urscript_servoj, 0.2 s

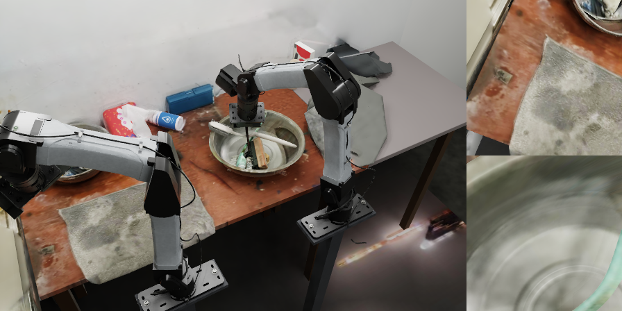R joints 19 101 72 -46 15 43, 367 -148 88, 31 -16 -93, -44 -90 1, 32. L joints 65 86 104 -93 30 36, 193 446 310, 56 -1 -83, 35 -91 24, 92. Camera -526 374 1007, 62 -33 -71, -47 -88 0
servoj([0.3360, 1.7694, 1.2593, -0.8082, 0.2636, 0.7555]) # right
rq_move(165) # right
servoj([1.1346, 1.5094, 1.8212, -1.6151, 0.5300, 0.6271]) # left
rq_move(0) # left

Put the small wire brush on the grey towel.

rq_move(180) # right
